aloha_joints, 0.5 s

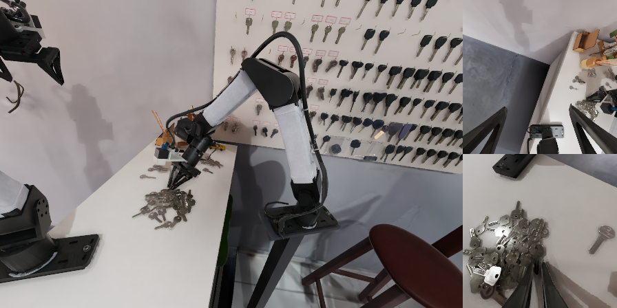R joints 47 120 71 -29 -43 -63, 187 59 14, -40 59 -70, 88 47 -11, 11. L joints 12 77 98 -86 6 11, 267 351 307, 45 0 -89, -1 -100 0, 92. Camera -261 11 415, 81 -25 -52, -23 -97 11
[0.210, 1.339, 1.710, -1.496, 0.103, 0.198, 1.00, 0.819, 2.094, 1.232, -0.503, -0.759, -1.107, 0.12]

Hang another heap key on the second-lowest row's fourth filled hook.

[0.210, 1.339, 1.710, -1.496, 0.103, 0.198, 1.00, 0.819, 2.106, 1.237, -0.514, -0.752, -1.111, 0.00]
